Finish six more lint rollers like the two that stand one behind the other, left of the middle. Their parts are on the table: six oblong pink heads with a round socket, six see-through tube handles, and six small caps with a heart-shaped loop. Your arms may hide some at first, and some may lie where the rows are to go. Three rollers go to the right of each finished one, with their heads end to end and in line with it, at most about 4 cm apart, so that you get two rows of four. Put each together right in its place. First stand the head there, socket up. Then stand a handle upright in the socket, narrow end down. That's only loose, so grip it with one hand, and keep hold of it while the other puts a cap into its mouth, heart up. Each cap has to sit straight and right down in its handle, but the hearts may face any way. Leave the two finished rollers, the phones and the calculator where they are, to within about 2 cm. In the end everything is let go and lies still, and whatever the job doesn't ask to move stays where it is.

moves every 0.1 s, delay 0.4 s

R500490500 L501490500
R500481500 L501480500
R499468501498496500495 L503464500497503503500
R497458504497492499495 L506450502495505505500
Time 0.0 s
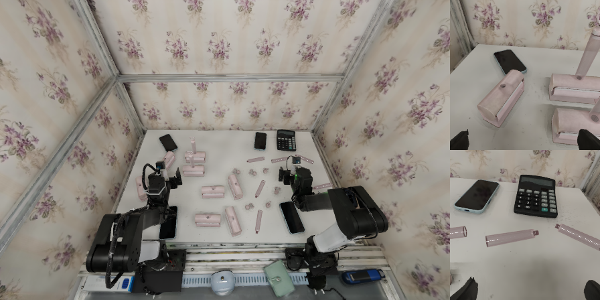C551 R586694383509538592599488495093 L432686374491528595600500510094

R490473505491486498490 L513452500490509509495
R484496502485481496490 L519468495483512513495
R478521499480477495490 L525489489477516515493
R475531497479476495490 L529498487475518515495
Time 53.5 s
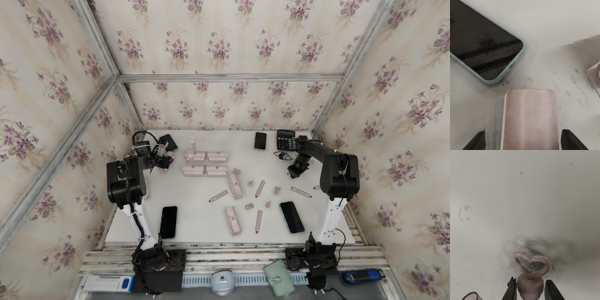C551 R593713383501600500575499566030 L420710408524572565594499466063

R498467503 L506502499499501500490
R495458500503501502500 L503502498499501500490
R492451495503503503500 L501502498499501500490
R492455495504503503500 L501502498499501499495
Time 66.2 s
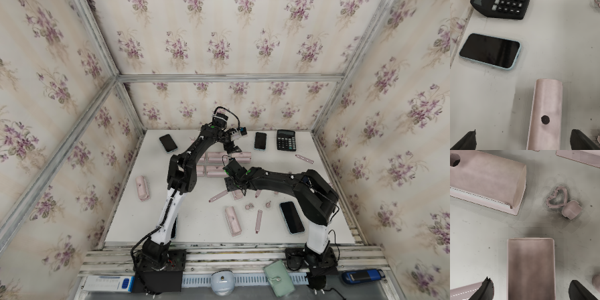C551 R513705369485587547595500531067 L520689416568570523515518403081

R501511505500501499490 L458463480496486501500
R501512505499501499490 L460465476498486501500
R501512504499501499490 L462468472498486500500
R501510504499500499490 L466468471501486500500
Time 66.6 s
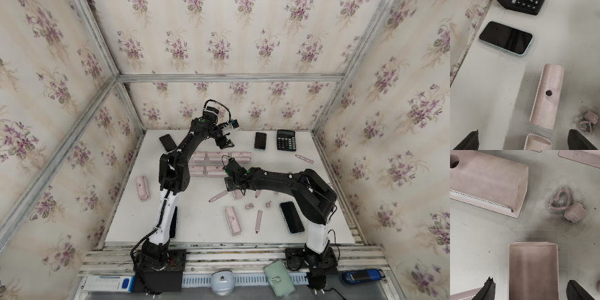C551 R513706369484586548595501531061 L509679416564571528528512405077

R500504503500500500490 L468469471502486500500
R499501502501500500490 L470472469502487500500
R499501501500500500495 L474474467502487500500
R499501501500500500495 L476477465502487500500
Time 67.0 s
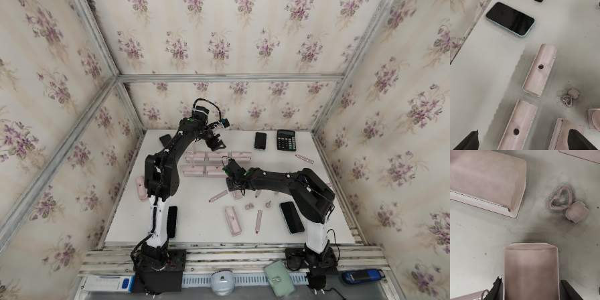C551 R513708370485587547595500530047 L497674407559575530539507408076

R499501501500500500495 L477480463501487500500
R500488501500500500505 L479482462501486500495
R500476501 L480484461501485500495
R500464501 L481486461500485501500
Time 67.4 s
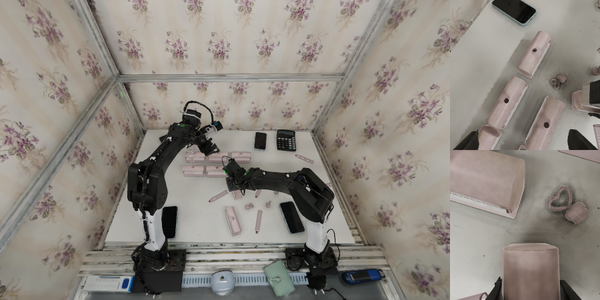C551 R513708370485587547595500530046 L489669396554576535548506413076

R503457500500496499500 L481487461499484501500
R509453498500492498500 L485489459498483501500
R514451496499490498500 L486493455496482501500
R522448497499487498500 L486497454494481502500
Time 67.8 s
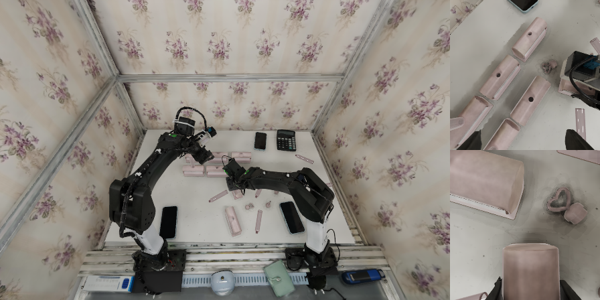C551 R513707371485587547595500530046 L482666383549577541558506419072

R528447498500484498500 L486499455493479502500
R531451496500483498500 L486501459493479502500
R534456497500481497500 L487504459493478502495
R536462497499479497500 L487505460493477503495
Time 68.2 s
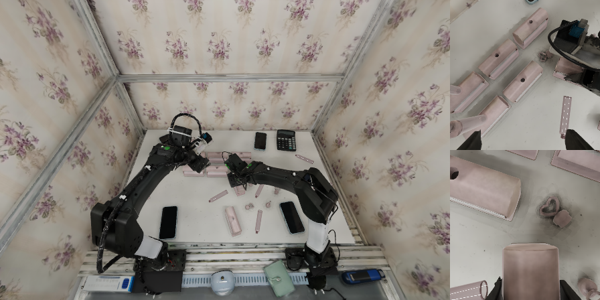C551 R515700372486589544594498535046 L478663370542578546569506428072

R533468497499479497500 L488505463493478503500
R531474502499477498500 L489507461494475502500
R527478506500474499500 L490510458494472502500
R517479504501477500500 L489510465495476503500
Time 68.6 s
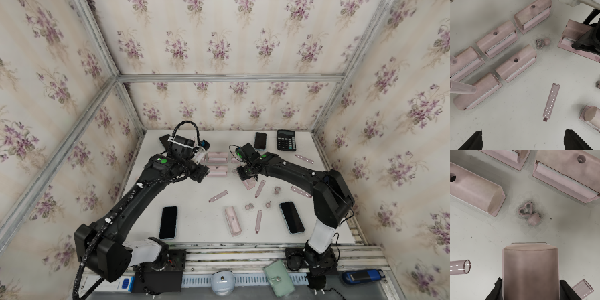C551 R525690374482589541588496547046 L477662358533581549579504439069

R512483508502476501500 L490511468496474502500
R508488510501475501500 L492515468498472502500
R505492509501477501500 L493515469499475502500
R507496510500478501500 L496517470501475502500
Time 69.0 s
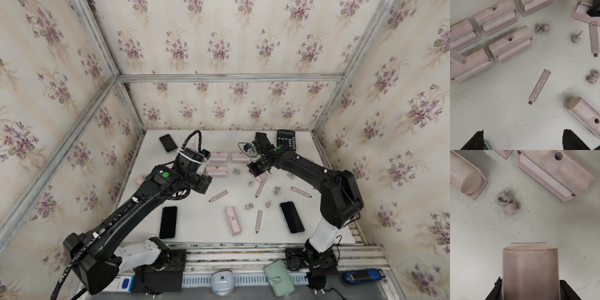C551 R538688378480591536579494561046 L479663345525584549588502452067

R508497508499478501500 L496517474503473501500
R507494510500478502500 L499520473504473502500
R507494512501478502500 L503525476505474502500
R506496511500477503500 L504527481507473502500
